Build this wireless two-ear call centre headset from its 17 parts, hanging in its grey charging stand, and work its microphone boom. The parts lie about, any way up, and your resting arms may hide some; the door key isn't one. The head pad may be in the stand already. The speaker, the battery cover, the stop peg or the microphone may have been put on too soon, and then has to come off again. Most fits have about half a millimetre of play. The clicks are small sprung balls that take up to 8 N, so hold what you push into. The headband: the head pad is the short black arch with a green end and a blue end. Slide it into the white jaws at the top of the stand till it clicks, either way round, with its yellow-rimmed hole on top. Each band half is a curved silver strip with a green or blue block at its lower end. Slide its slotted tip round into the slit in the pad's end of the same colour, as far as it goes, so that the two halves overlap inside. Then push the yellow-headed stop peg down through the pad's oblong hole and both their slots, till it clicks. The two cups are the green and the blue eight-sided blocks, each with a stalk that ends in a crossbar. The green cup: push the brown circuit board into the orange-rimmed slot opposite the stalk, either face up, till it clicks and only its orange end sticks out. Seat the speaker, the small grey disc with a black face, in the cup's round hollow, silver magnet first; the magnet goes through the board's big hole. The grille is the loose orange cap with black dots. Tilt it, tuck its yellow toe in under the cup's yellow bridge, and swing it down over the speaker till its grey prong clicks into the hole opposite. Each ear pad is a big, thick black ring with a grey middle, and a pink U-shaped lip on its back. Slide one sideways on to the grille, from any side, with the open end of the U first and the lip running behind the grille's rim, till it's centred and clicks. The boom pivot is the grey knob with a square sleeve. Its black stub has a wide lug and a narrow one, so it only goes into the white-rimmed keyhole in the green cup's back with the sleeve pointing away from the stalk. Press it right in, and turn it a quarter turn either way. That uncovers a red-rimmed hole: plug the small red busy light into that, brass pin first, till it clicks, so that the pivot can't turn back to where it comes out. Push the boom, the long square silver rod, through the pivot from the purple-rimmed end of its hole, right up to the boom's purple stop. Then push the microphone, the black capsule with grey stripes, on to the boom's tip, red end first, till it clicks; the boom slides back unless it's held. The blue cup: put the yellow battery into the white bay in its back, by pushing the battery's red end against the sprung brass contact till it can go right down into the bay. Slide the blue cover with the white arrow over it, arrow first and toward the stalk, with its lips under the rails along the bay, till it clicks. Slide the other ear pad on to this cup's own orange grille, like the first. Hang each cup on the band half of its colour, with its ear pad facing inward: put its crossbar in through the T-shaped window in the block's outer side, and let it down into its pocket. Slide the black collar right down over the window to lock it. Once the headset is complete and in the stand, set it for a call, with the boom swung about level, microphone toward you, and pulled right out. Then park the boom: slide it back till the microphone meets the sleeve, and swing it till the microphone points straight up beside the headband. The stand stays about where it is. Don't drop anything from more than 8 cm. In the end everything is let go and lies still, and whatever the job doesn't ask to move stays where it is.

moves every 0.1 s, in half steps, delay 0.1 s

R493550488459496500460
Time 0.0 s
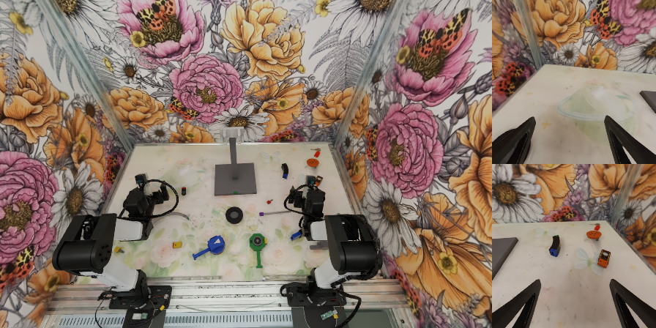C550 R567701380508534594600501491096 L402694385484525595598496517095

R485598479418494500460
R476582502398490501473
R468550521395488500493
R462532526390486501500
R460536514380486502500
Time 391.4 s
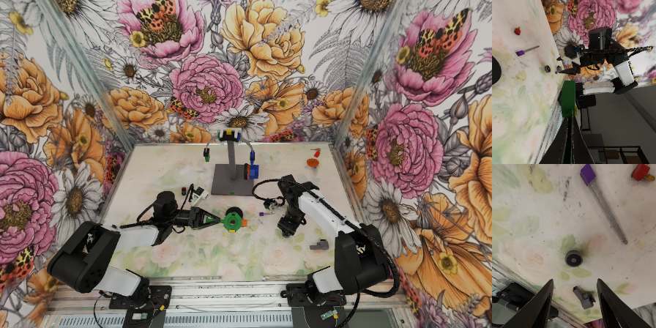C550 R547702340500600502558499581061 L477681337599510496509403476007

hold
hold
hold
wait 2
R496520511506498501500
R494538521508498501500
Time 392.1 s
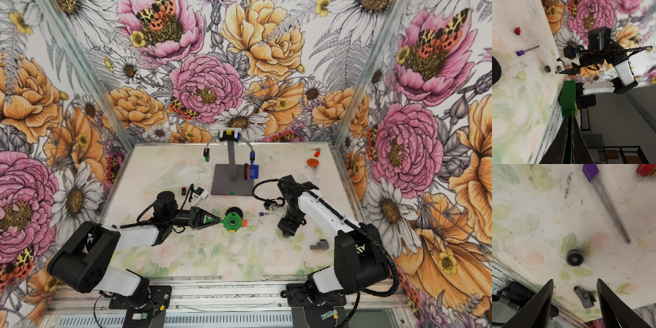C550 R547703339500600500558500581061 L477681337599510496509403476007

R492546525510498502500
R492542525510498502500
R492534522510498502500
R494528515507500502500
R496526511507500502500
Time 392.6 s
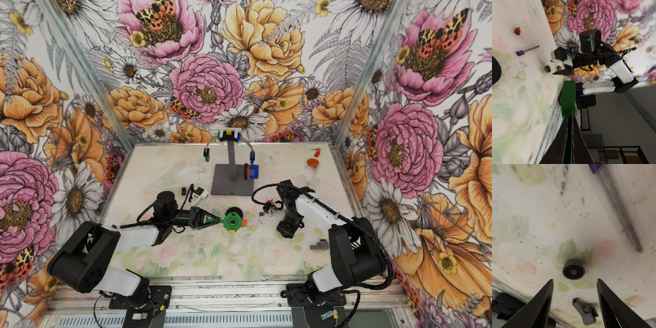C550 R547711340500600500557500582061 L477681337599510496509403476007

R496518511506500501500
R496514508
R497514505503500500500
R500516500
R502518499500500500500
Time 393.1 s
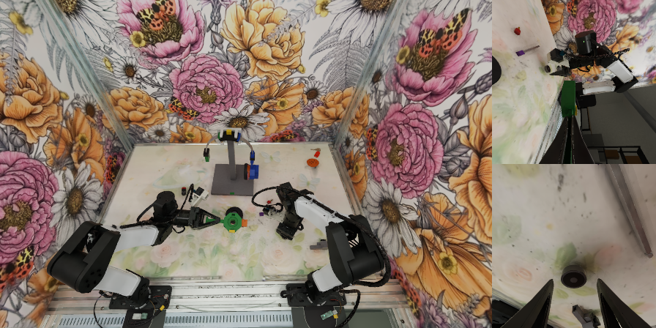C550 R547714340500600500557500582061 L477681337599510496509403476007

R500512500
R498506504
R496502508
R496502508
R498502507
R497502505
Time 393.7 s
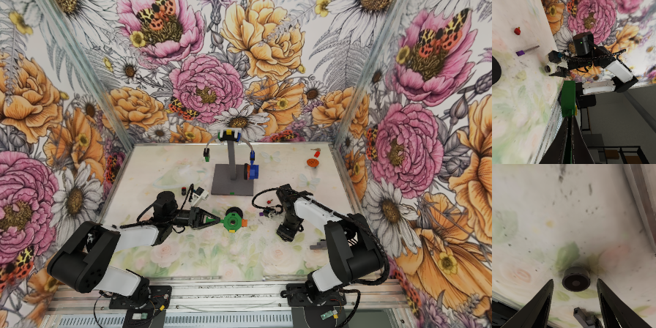C550 R548715339501600500557500582061 L477681337599510496509403476007

R497502505
R498502504
hold
hold
hold
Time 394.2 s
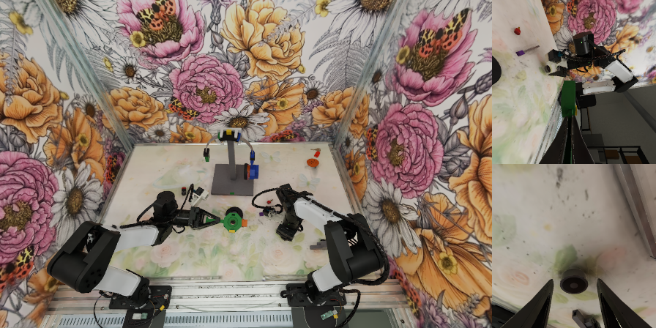C550 R547716340500600501557499582061 L477681337599510496509403476007

R500500497499500498460
R500500497497500500460
R502500499499502498460
R502500499499502498466
R500500497499500498466
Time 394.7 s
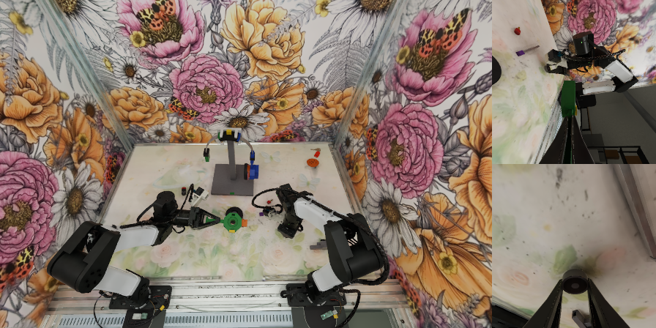C550 R547716340500600501557499582035 L477681337599510496509403476007

R502500499497502500466
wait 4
R505468483492496496490
R510434468488490494490
R495396481491472492490
R476370499502454493490
R449366510508432494490
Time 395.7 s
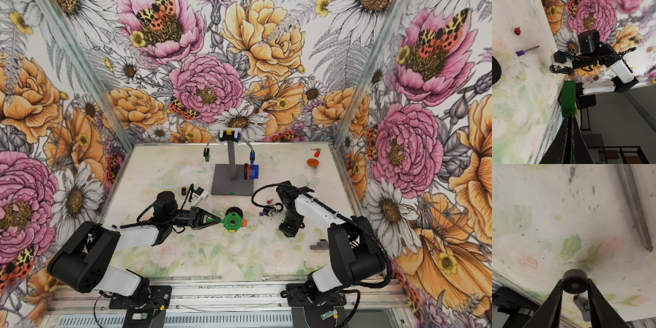C550 R546705340503600499549499587035 L477681337599510496509403476007

R435374506508420491490
R424386502508412488490
R418394500509408485490
R411410495509406482490
R406418491512404483490
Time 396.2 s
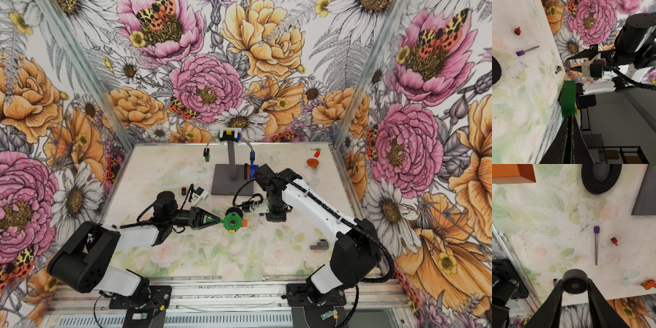C550 R525682345503599512494488599035 L477681337599510496509403476007

R401428482515404483490
R398436479517404483490
R395450469520406486490
R391460464520408489490
R407478465518424493490
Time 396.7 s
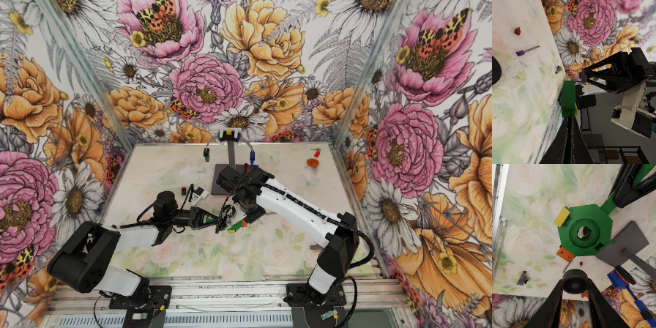C550 R500671340498597524436481574035 L477681337599510496509403476007

R416488470516438497490
R453510487510464497490
R477526500506484498490
R493522508503496497490
R499514506
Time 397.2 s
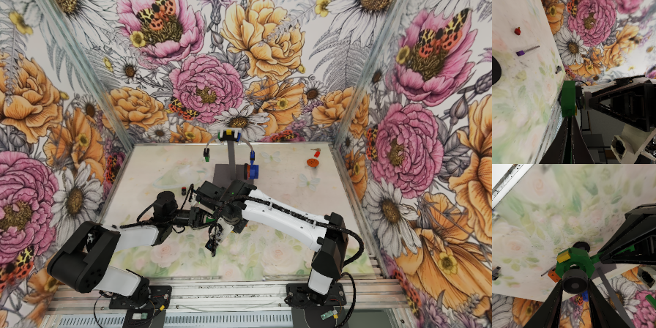C550 R490675335495596526418482554035 L477681337599510496509403476007

R495498507
R497494505
R498496504
R498496504
R498496504
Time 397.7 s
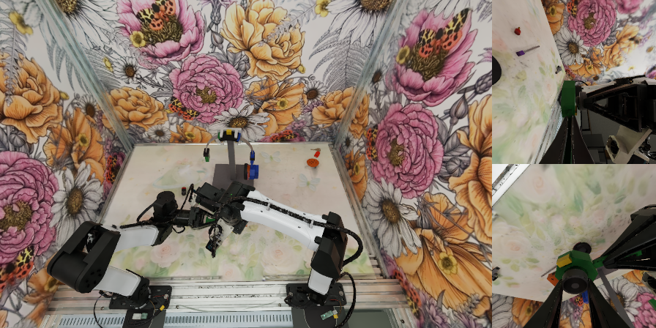C550 R490675335495596527418481554035 L477681337599510496509403476007

R498496504
R498496501
R498496501
R498496501
R498496501
R498496501
R498496501
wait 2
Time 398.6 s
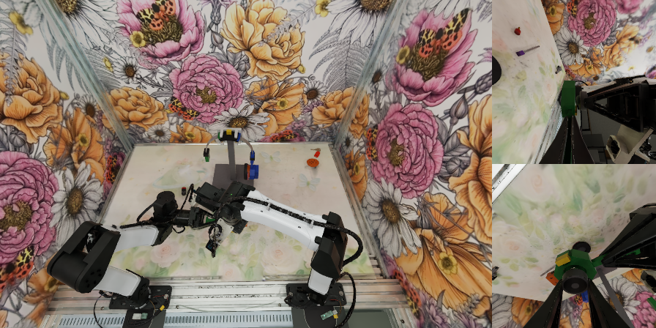C550 R489674336495596527418480554035 L477681337599510496509403476007

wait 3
R501502502
hold
R503504503
R503506503
R503506503499502498490
R503508503
R503508503
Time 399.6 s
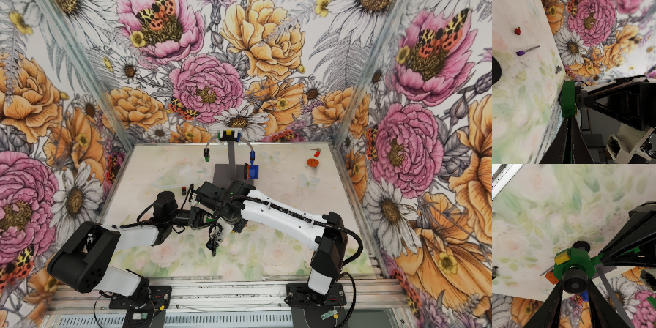C550 R490675336495596527418481554035 L477681337599510496509403476007

R504506505499504498490
R503506503
R501506502
hold
hold
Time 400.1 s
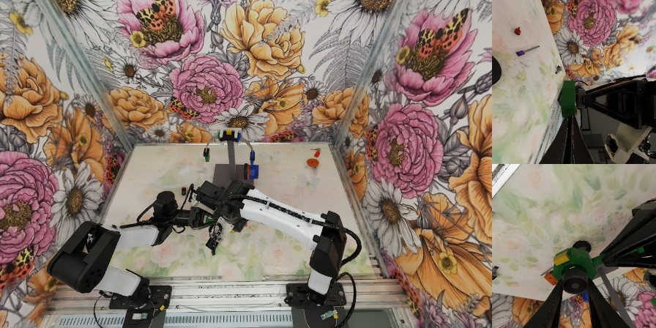C550 R490675337496596527419481555035 L477681337599510496509403476007

hold
R502504499
R500506500
R500508500499500498490
R500510500
R500512500497500497490
R500512500
R502514499
R502512499497500497490
R502512499
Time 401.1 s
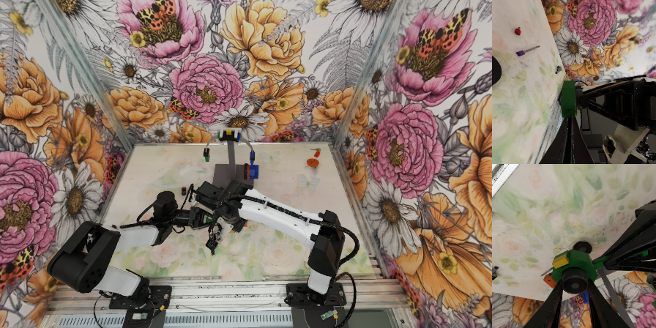C550 R490677337498596526418483555035 L477681337599510496509403476007

R502514499
R500514497
R500512497
R500512497
R500512497
R500512497
R500512497
R499508498
R500504497
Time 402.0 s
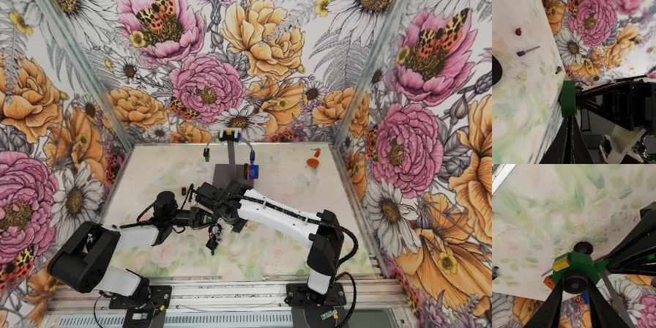C550 R490678337498596526418484555035 L477681337599510497509403476007

R500504497
R500504497
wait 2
R499494496 L498510501497498503493
R498488494498500501490 L497522505489494506493
R499490496498500501514 L497522505491494505493
R500490497498500501512 L498518504491496505493
